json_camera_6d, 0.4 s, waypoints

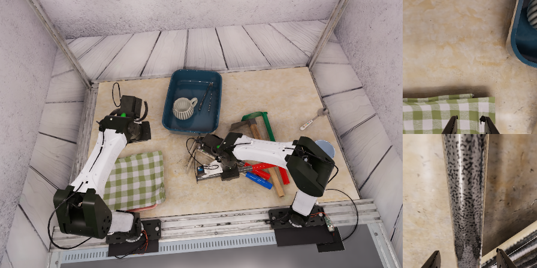R 102 154 958, 5 48 88, -18 -86 48, 53. L -231 1 906, -4 9 100, 99 -13 5, 30. Camera 960, -2 -48 -88
{"right": {"position": [0.102, 0.154, 0.958], "rotation": [-0.982, 0.183, -0.043, -0.181, -0.859, 0.480], "gripper": 0.053}, "left": {"position": [-0.231, 0.001, 0.906], "rotation": [-0.136, -0.987, 0.081, 0.990, -0.133, 0.048], "gripper": 0.030}}

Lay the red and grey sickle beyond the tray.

{"right": {"position": [0.105, 0.156, 0.960], "rotation": [-0.982, 0.184, -0.040, -0.181, -0.857, 0.482], "gripper": 0.052}, "left": {"position": [-0.231, 0.001, 0.906], "rotation": [-0.136, -0.987, 0.081, 0.990, -0.133, 0.047], "gripper": 0.030}}
